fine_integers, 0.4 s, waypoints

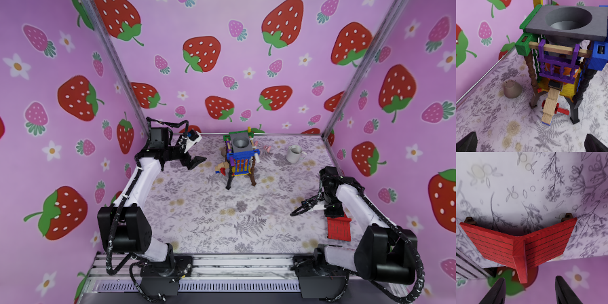R 190 -391 99, -2 -38 -93, 99 -14 4, 44. L 396 186 267, 51 -71 -49, -85 -50 -15, 94. Camera -124 55 882, 64 0 -77, 0 -100 -1
19047,-39067,9930,21495,18520,-3808,4395,39609,18620,26695,20528,-12956,13122,9399

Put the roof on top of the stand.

17636,-39295,9979,21405,18672,-4310,4401,39607,18620,26710,20520,-12962,13142,9435
